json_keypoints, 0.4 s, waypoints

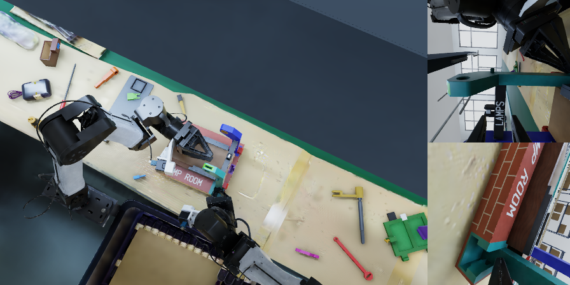R 196 27 45, 66 45 -60, 46 40 79, 0. L 255 88 145, -17 -98 0, -6 1 -100, 30. Camera 64 -26 1053, 24 12 -96, 45 -89 0
{"right": {"points": [117.0, -26.5, 117.5, 191.4, 23.3, 36.9, 200.6, 31.2, 52.8]}, "left": {"points": [276.3, 206.6, 144.2, 253.8, 88.6, 119.7, 256.8, 88.3, 169.9]}}

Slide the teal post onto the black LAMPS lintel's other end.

{"right": {"points": [111.7, -45.1, 134.0, 181.9, 8.2, 52.0, 192.4, 14.8, 67.7]}, "left": {"points": [268.5, 226.2, 147.4, 253.6, 108.0, 115.4, 283.6, 104.8, 164.2]}}
